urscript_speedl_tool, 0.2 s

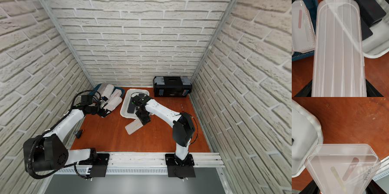R -25 661 290, -12 99 -7, 56 1 -83, 68. L -323 653 385, 38 78 49, 81 -4 -58, 78. Camera 800, 1 78 63, 100 -1 0

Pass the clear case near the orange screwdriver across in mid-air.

speedl(in_tool([0.004, 0.004, 0.001, -0.01, 0.03, -0.04]), a=5) # right
rq_move(134) # right
speedl(in_tool([0.043, -0.275, 0.060, 0.25, 0.07, -0.32]), a=5) # left
rq_move(111) # left
